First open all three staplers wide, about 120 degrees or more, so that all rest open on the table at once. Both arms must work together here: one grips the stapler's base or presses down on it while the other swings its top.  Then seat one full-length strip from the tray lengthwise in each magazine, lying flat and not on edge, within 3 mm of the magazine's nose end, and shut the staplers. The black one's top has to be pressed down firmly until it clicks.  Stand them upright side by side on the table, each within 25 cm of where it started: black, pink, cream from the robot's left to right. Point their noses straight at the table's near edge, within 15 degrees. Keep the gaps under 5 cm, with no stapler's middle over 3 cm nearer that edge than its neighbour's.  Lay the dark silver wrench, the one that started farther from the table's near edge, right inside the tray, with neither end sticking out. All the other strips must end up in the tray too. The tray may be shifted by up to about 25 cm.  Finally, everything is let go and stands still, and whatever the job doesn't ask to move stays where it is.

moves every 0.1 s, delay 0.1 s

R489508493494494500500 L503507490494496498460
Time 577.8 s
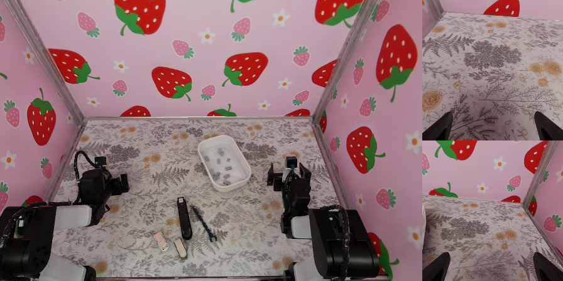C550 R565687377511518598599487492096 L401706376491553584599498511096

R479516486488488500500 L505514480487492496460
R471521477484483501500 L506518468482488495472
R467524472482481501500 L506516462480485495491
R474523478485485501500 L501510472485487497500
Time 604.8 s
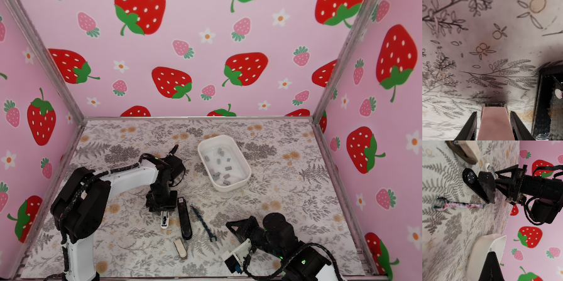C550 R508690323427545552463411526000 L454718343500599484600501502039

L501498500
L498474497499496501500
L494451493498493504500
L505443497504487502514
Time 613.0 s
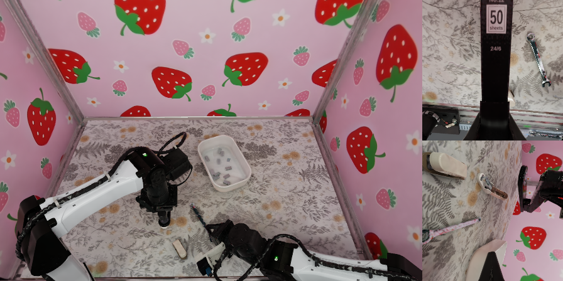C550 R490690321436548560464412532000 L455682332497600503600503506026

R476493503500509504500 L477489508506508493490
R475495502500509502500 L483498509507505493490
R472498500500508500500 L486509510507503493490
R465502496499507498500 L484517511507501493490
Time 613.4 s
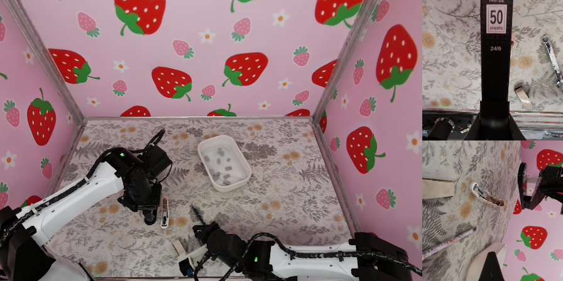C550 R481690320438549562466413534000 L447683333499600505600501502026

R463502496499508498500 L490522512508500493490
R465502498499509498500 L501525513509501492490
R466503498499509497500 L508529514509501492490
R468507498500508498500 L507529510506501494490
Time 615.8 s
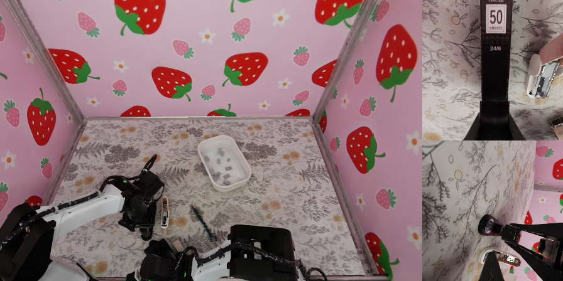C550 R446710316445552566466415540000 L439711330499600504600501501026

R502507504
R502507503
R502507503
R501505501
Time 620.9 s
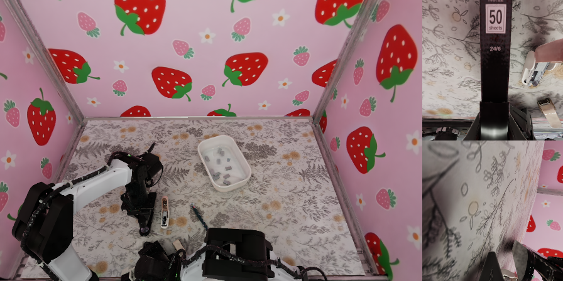C550 R439720318445551566467414539000 L439704333499598478600501502026

R504505499499500497500 L501505499
R504505499499500497500 L501506499
R504505499499500497500 L501506499498500500518
R504505499499500497500 L501505499498500500518
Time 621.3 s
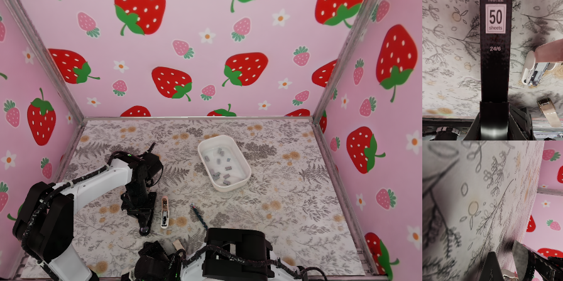C550 R439720318445551566467414539000 L439704333500597478600501502029

R504505499499500497500 L501505500499500500515
R504505499499500497500
R504505499499500497500 L499498502
R504505499499500497500 L499498502
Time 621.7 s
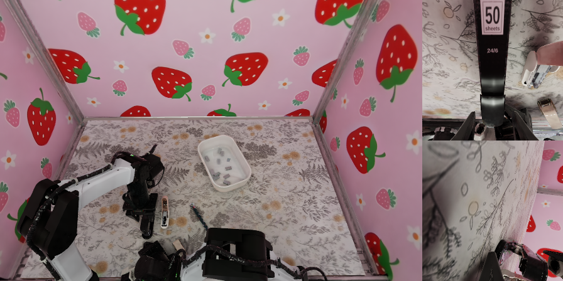C550 R439720318445551566467414539000 L440706333500597475600501502043

R504505499499500497500 L503478502502503495500
R504505500499500497500 L508457503503506490500
R504505500499500497500 L500456496505505482500
R504505499499500497500 L490464487506504477500
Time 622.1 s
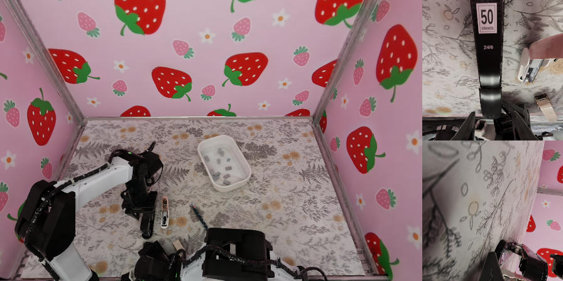C550 R439720318445551566467414539000 L440701334504597477600495499043

R504505499499500497500 L478479475504502475500
R504505499499500497500 L478490473503503474500
R504505499499500497500 L485494481506502473500
R504505499499500497500 L491495490509501472500
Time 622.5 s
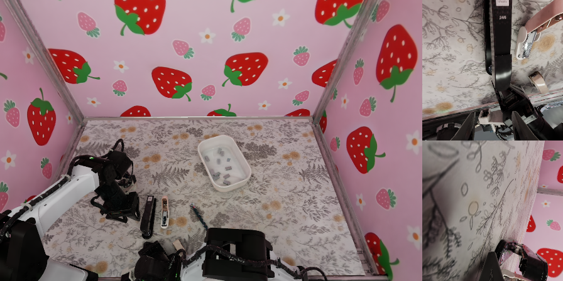C550 R439720318445551566467414539000 L431695327527594482596473502043

R504505499499500497500 L499499497512501471460
R504505499499500497500 L505503502513501471460
R504505499499500497500 L512508504514503471479
R504505499499500497500 L515509506515503471500
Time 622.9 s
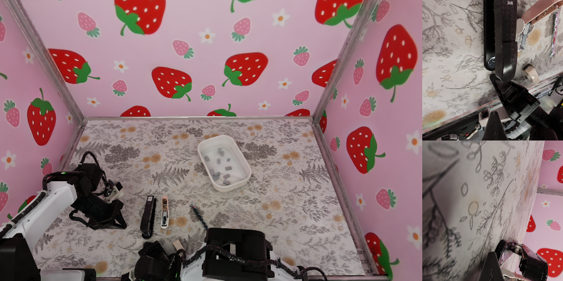C550 R439720318445551566467414539000 L427697323551585489586449505000

R504505499499500497500 L515510505514502472500
R504505499499500497500 L514510505512500475500
R504505499499500497500 L512507506510500480500
R504505500499500497500 L510505505508500483500
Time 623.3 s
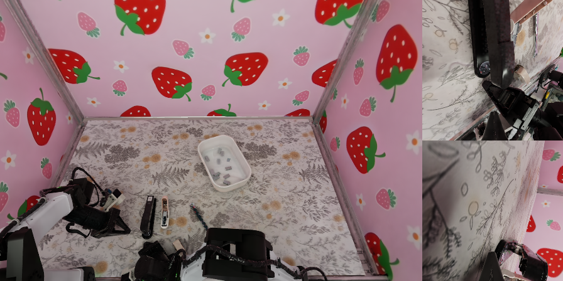C550 R439720318445551566467414539000 L429703321569572496572431503000

R504505500499500497500 L508502505506500486500
R504505499499500497500 L507503503504500488500
R504505499499500497500 L507502502503499489500
R504505499499500497500 L506502501502499490500
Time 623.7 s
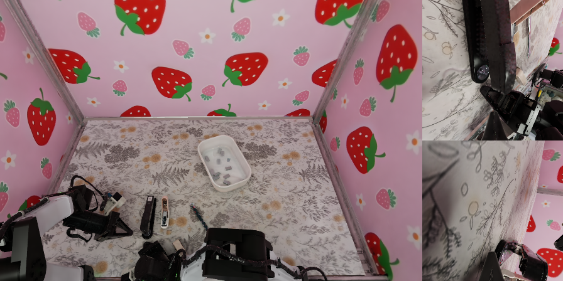C550 R439720318445551566467414539000 L430706321576565498565424502000

R504505499499500497500 L506502500502499490500
R504505499499500497500 L505501501502499492500
R504505499499500497500 L505499502502499493500
R504505499499500497500 L504497503502499494500
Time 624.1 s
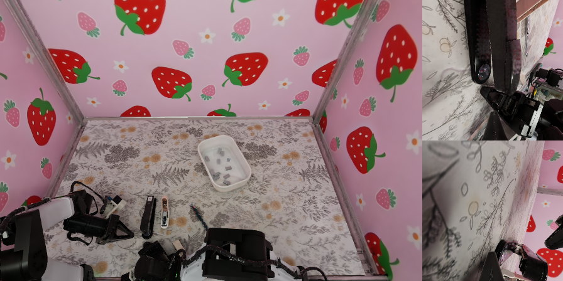C550 R439720318445551566467414539000 L431708320580560498560420503000

R504505499499500497500 L504497503502499494500
R504505499499500497500 L504497502502499495500
R504505500499500497500 L504496502502500495500
R504505499499500497500 L504496502501500496500
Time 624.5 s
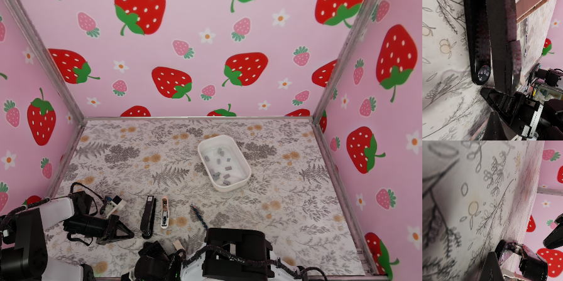C550 R439720318445551566467414539000 L431709320581559499559419502000

R504505499499500497500 L503497502501500496500
R504505499499500497500 L502497502
R504505499499500497500 L501498502
R504505499499500497500 L500499501
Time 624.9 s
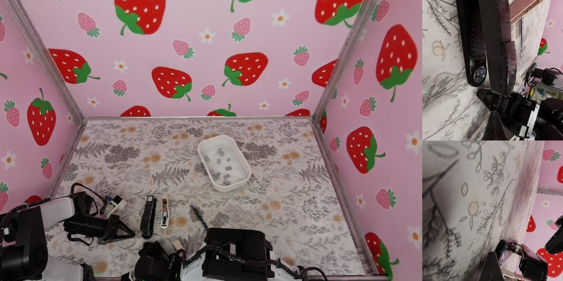C550 R439720318445551566467414539000 L432708321583556499556417502000

R504505499499500497500 L500499501
R504505500499500497500
R504505499499500497500
R504505499499500497500 L503502516499491501500
R504505499499500497500 L507504531499483502500
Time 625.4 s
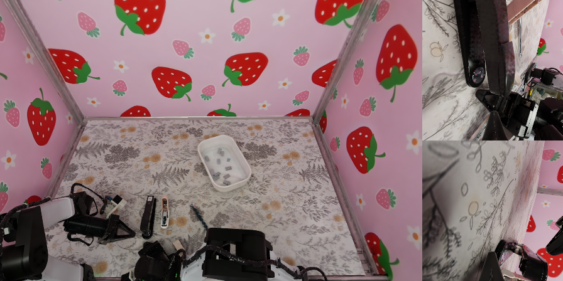C550 R439720318445551566467414539000 L432708321583556500556417502000

R504505499499500497500 L507503528500485501500
R504505499499500497500 L514500521500487500500
R504505499499500497500 L520498516499489499500
R504505499499500497500 L522495505497495499500
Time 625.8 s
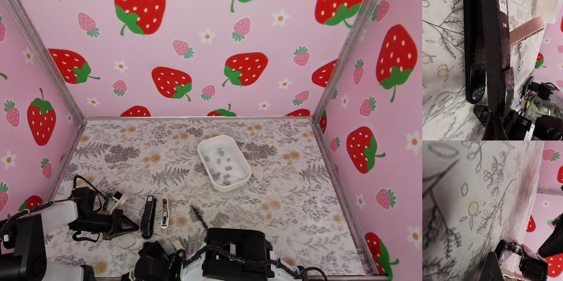C550 R439720318445551566467414539000 L435709327582557509556418510000

R504505499499500497500 L518490500496499499500
R504505500499500497500 L508482506496499499500
R504505500499500497500 L503473513497500500500
R504505499499500497500 L499463532500499500500
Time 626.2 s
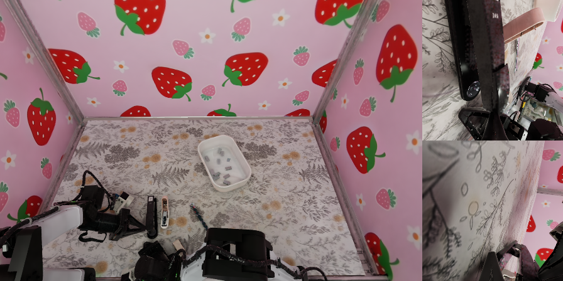C550 R439720318445551566467414539000 L440706327582557507556418514000

R504505499499500497500 L497460542502500500500
R504505499499500497500 L496470544501500500500
R504505499499500497500 L495479540501500500500
R504505499499500497500 L495485535
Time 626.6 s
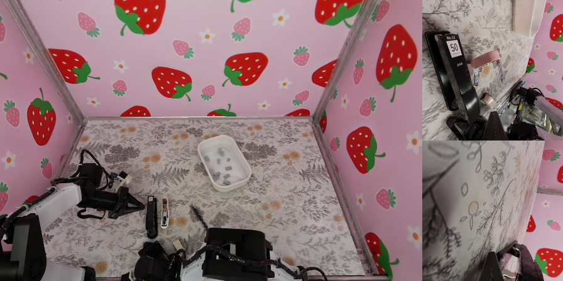C550 R439720318445551566467414539000 L439695341582557509556418511000

R504505499499500497500 L495490534
R504505499499500497500 L496493532502500500500
R504505499499500497500 L496496528
R504505499499500497500 L496497524
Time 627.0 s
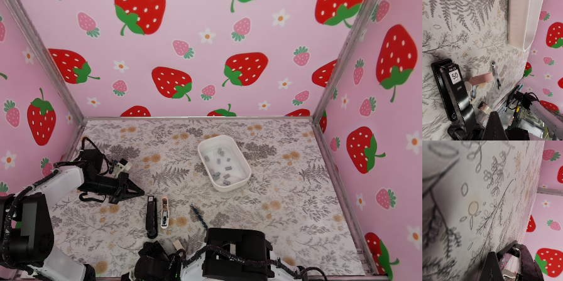C550 R439720318445551566467414539000 L437693353582557509556418512000

R504505499499500497500 L497496521503500500500
R504505499499500497500 L498496515503500500500
R504505499499500497500 L499497513503500500500
R504505500499500497500 L499498512
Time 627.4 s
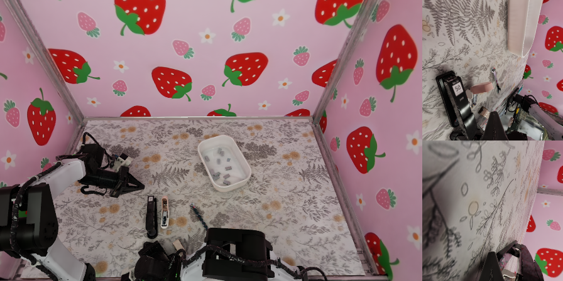C550 R439720318445551566467414539000 L437693357582557509556418512000

R504505500499500497500 L498499514
R504505499499500497500 L498499514
R504505499499500497500 L498498514
R504505499499500497500 L498498514
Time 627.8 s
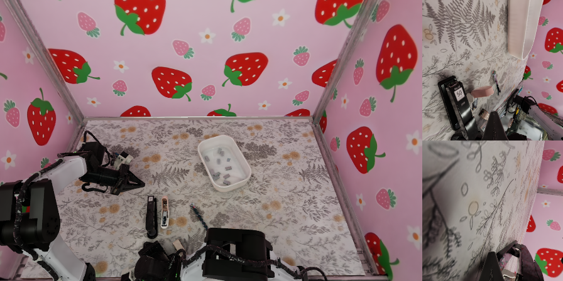C550 R439720318445551566467414539000 L436694360582557509555418512000

R504505499499500497500 L499498511
R504505499499500497500 L499498508
R504505499499500497500 L499497505
R504505499499500497500 L499497505
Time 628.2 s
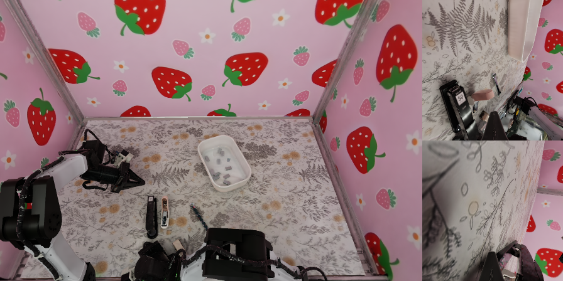C550 R439720318445551566467414539000 L436694362582556509555418512000

R504505499499500497500 L499497505
R504505499499500497500 L500497505
R504505499499500497500 L500497504
R504505499499500497500 L500498503
R504505499499500497500 L500499502
R504505500499500497500 L500499502
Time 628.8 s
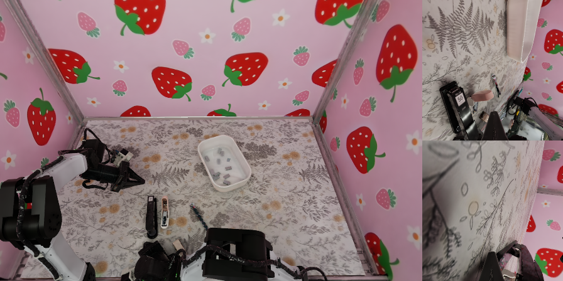C550 R439720318445551566467414539000 L436693362582556510556418511000

R504505500499500497500
R504505499499500497500
R504505499499500497500
R504505499499500497500
R504505499499500497500
R506493497499500497500 L499504495498498508540
R507481496499500496500 L497508490496497515540
